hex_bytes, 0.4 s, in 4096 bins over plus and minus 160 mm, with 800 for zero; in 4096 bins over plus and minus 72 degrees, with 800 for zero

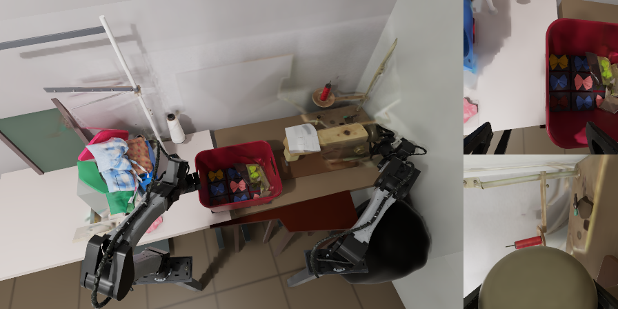R 665 1020 720, -17 15 97, 2 99 -15, 89. L -201 893 416, 5 84 54, 97 -17 18, 92. Camera 1184, -2 86 52, 100 3 0

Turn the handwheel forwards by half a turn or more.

81482080891B805810462800800800800800800004
